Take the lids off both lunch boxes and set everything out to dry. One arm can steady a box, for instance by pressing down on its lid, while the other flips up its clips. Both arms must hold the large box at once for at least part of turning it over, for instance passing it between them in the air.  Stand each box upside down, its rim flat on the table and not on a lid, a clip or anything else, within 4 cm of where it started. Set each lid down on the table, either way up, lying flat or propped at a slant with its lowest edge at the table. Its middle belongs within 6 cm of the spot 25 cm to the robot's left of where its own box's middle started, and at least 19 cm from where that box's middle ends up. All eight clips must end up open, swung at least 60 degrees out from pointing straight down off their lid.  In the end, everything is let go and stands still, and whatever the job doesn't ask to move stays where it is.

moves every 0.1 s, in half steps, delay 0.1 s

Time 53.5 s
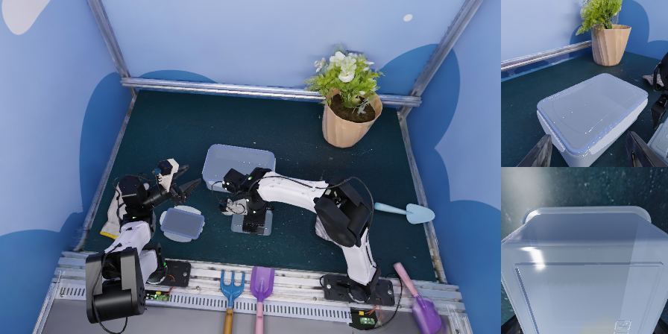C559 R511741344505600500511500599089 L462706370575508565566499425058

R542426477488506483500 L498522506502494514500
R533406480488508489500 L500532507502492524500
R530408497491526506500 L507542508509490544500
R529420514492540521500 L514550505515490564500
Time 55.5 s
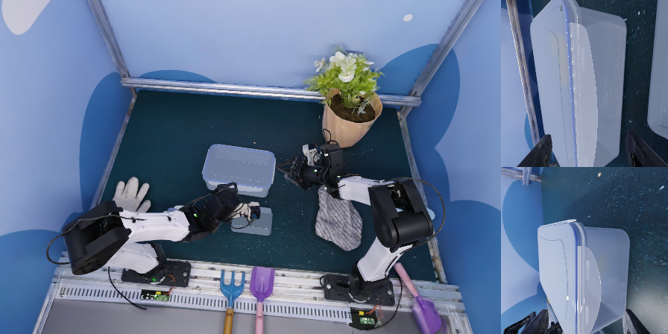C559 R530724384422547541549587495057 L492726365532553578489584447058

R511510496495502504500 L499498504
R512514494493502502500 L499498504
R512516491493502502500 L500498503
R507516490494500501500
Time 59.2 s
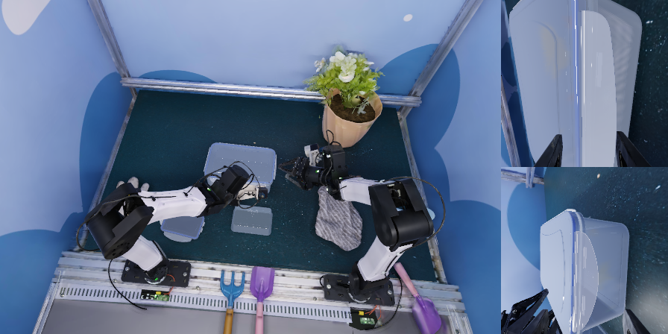C559 R532725384421546541547588493057 L495728376527574561491565425042

L469530429402506524509
L473524442427504520500
L475520454451502515500
L474500458473500512500
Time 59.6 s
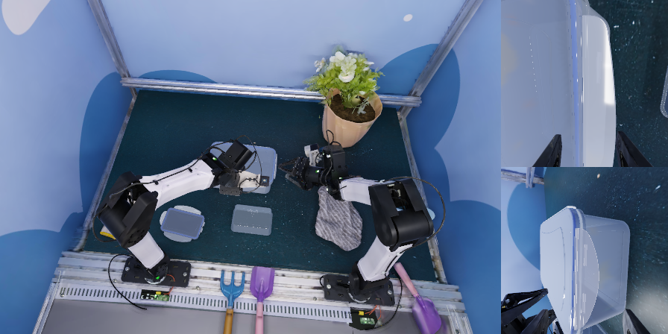C559 R532725384421546541547588493057 L495728373522592533487536408041

L482474471488498509500
L483460462486498505517
L485446454483498500517
L453414442461476476509
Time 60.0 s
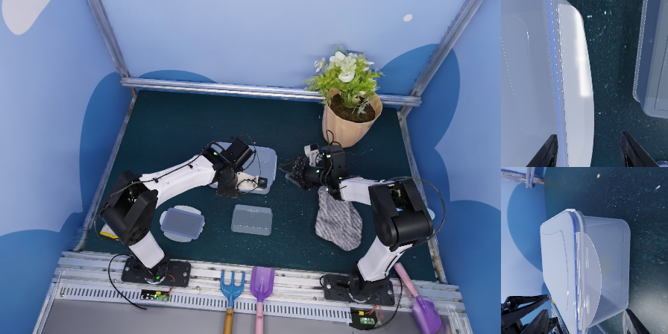C559 R532725384421546541547588493057 L492726368519595524487527405057

L425386433444452455500
L412398461437436445500
L425424483436436442500
L441464498433440442500
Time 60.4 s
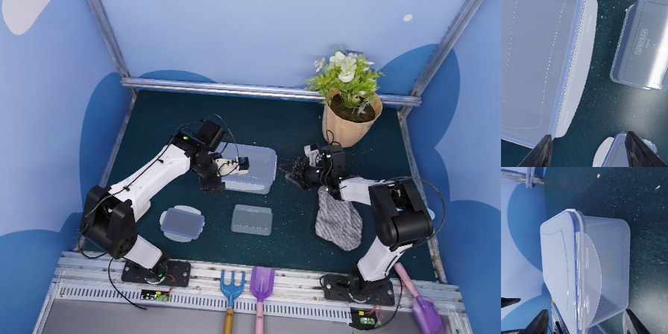C559 R532725384421546541547588493057 L479711367537592511522503403057

L448482509432442444500
R498500499 L453492519433442442500
R500502497498498499500 L457492530436440442500
R498502496498496499500 L461498541437438440500
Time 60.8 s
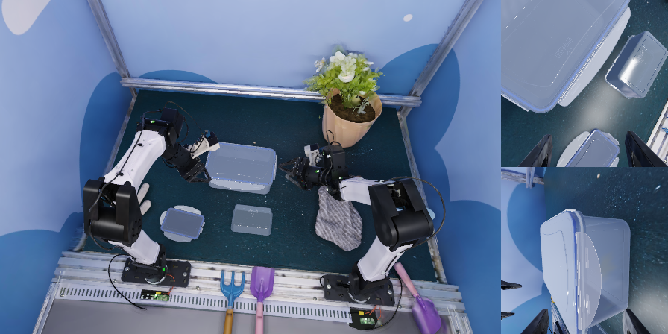C559 R532725384421546541547588493057 L467712373559581500551463422057

R498502496497494500500 L466500552439438441500
R498500503499492502500 L470508570440434440500
R496494509500490503500 L469512587443430439500
R497486518503492502500 L493546590444436445500
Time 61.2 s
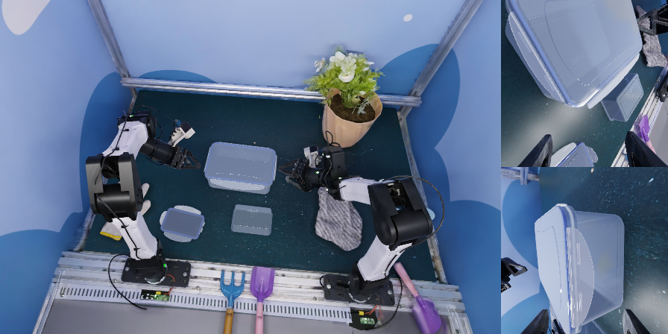C559 R532728383421548538549587491057 L458717384578562503559429462057

R496480522506494502500 L515576589443446452500
R497480518505496504500 L524558561461466466500
R496484512505496504500 L523526532478482479500
R497486508 L516490512494492488500
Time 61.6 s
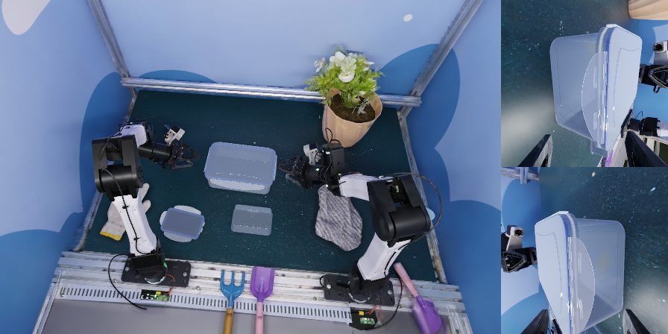C559 R532727385421548538549587492057 L458729395586550510550414494057

R495486506505496504500 L512484501499496492500
R495484506505498504500 L511486496
R495484506 L510488493
R497486508 L509490492
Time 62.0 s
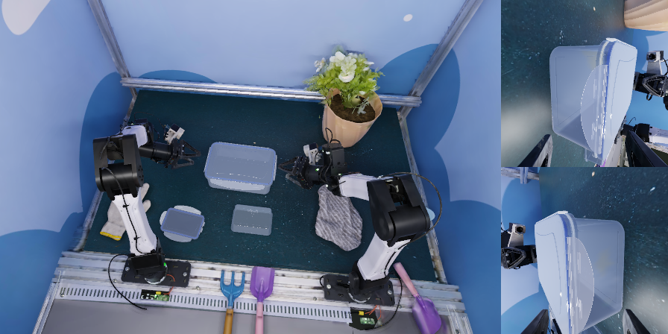C559 R532727385421548538549587492057 L459728396587547512548412496057

R498486506 L508490493
R498488506 L504490495
R500494503 L501492498
R499496502 L500496497
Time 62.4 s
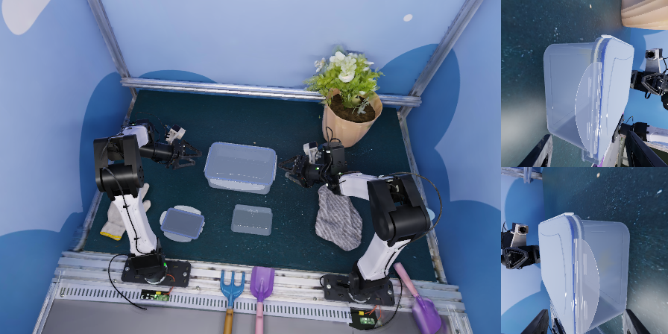C559 R532726385420546538548588494057 L460727395588546511547412496057

hold
hold
hold
hold
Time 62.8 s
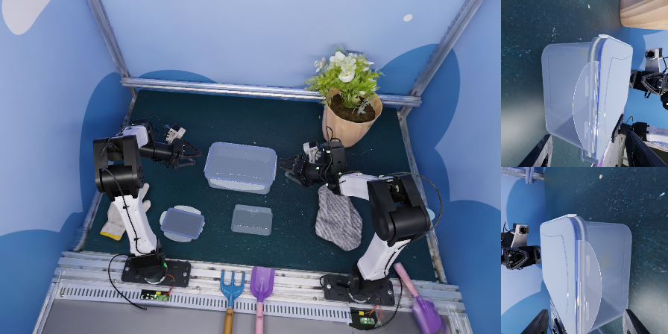C559 R531725386420546538548588495057 L460727395588546511547412496057

hold
R495502516 L512504514502502501500
R490506533500504500500 L524508531
R478510536 L535512534
R471518528500506500500 L536518535504500501500
R465524514 L533528522
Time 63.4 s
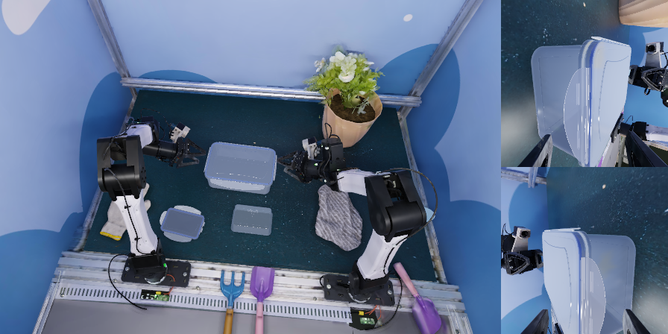C559 R530726390420545540547588495057 L465726397588546509547412494057

R460524507 L532534511
R466520505498502499500 L527534500497498500500
R476518502 L520526500
R486514502498502499495 L511514506502500501495
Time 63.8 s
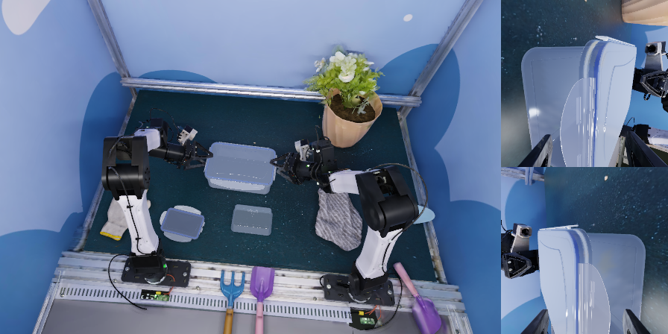C559 R524729390419545539547588495057 L470730395588546508547412495057

R489514502497500498495 L505510504502500501495
R492512501497500498494 L502506507502500501494
R493512500497500498494 L502508507502500501494
R494512498497500498494 L501506506502500501494
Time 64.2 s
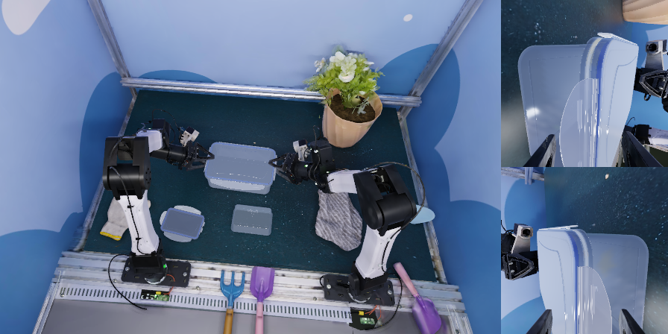C559 R523729390419545539547588495048 L471731395588546508547412495049

R495512496497500498494 L500506507502500501494
R495512496497500498494 L500508507502500501494
R495512496497500498494 L500506507502500501494
R496510499497502498494 L500506507502500501494
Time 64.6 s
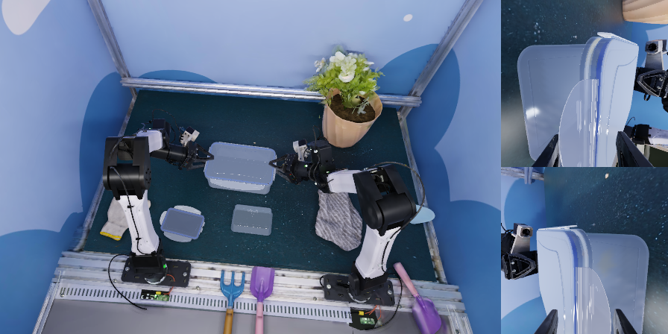C559 R523730390419545538547588495040 L471731395588546508547412495040

R497506498498500499494 L500506507502500501494
R498502499498500499494 L501506506500500500494
R498502499498500499495 L501506506500500500494
R500502500498500499495 L501504506500500500495
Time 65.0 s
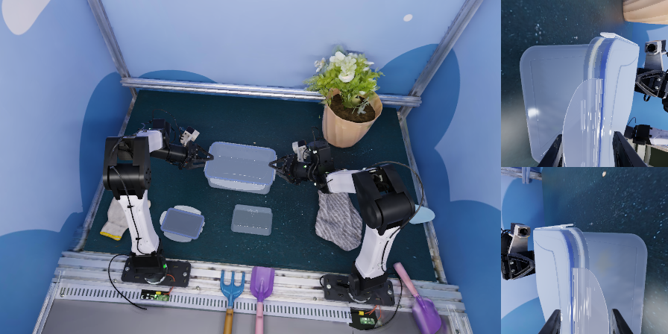C559 R523730390420546538547588494037 L471731395588546508547412495036

R498502499498500499507 L499502504500500500495
L500502503499500502507
hold
hold
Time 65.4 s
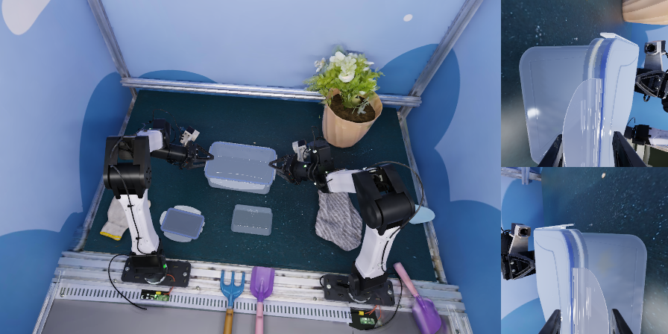C559 R523730390420546539548588494037 L471731396588546508546412495036

R500502497
R500504497
R500502497
R507520490496500489500 L493512500500498510500
R515536486493500480500 L485524496498498519500
R523542480488500466500 L481526496498498533500
R530546473484500455500 L476526495497496543500
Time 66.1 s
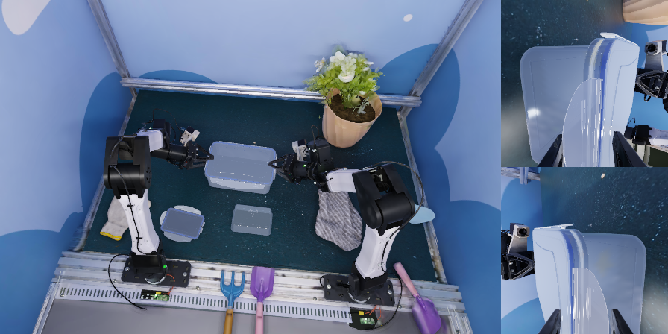C559 R523730391421548538550587494037 L471731396588547508547412495036

R540544467481502438500 L469524492499496562500
R547544461480502427500 L462524491502496574500
R557538458478502416500 L454520491502496587500
R564534455477502408500 L450518490505496594500
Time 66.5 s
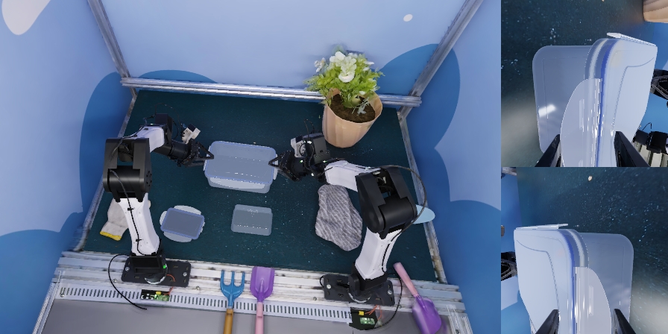C559 R524730391434566536568573492041 L469731396576565509565424494040

R542512471484502418500 L464502495512500587500
R518492486491500428490 L478490499518504576490
R514496488495498451493 L481494498515504556493
R509502492496496472500 L488500493509504534494
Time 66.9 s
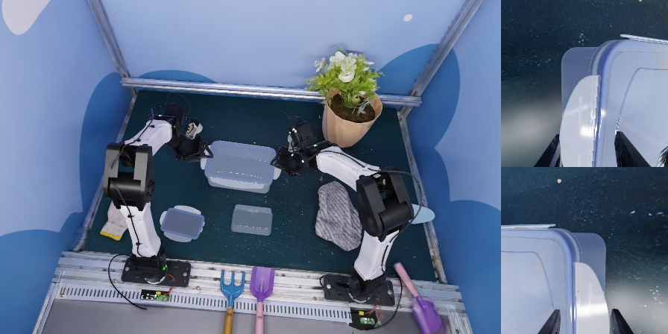C559 R527728391462587533589543488035 L466729398547587515588454489035

R503506492497496490500 L494504488501502516500
R504506495498498496500 L496506489500500507500
R497508500 L502508491
R490510503498500499500 L509508492
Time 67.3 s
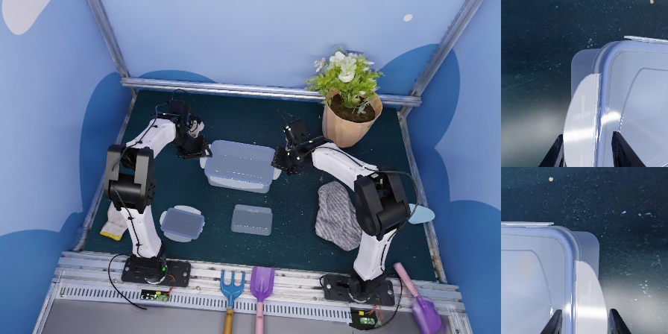C559 R527728390466588533591540488035 L466729398543589516590459488035

R482512501498500499526 L515510486498502503525
R476514502500498500526 L522514481498504503525
R482512501499498502514 L517514480496504502514
R496506505 L502514484
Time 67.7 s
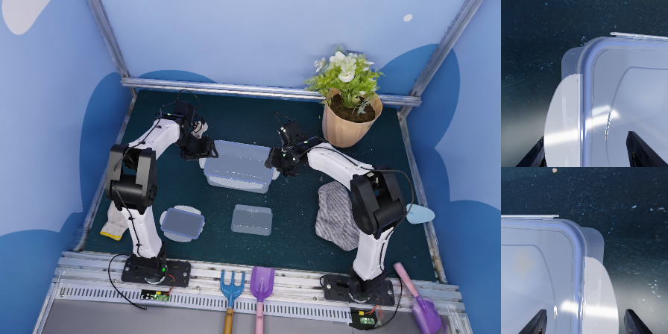C559 R523729389465589531592539491060 L469729398541590515591461486060

R510504503 L493510482494500501500
R519500502497502500500 L488506483493502500500
R523498500 L482502484493502500500
R527496498 L478500486
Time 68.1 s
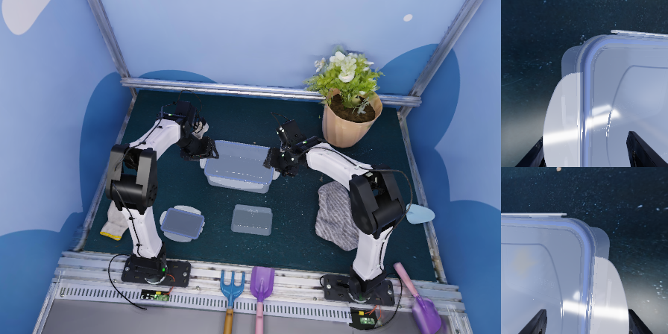C559 R523729389465588531592539491060 L469730397541590514591461486060

R527492498497502500483 L482494491497500498484
R528488499497504500483 L483490500500498497484
R526490499498506499474 L490488500500498497474
R517492500500504497483 L500492497501500498482
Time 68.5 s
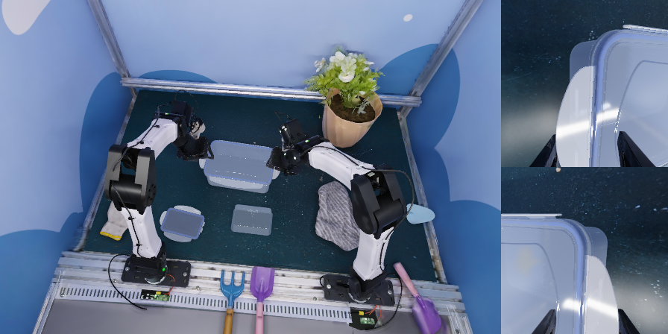C559 R525728389464588530591540490038 L466729397540591514592461489037

R514494498500504497472 L503492492500502497472
R510496497498502499481 L507496488498506496481
R510496497500502500480 L510496487498506496480
R511498496497502500489 L505502486497504498488
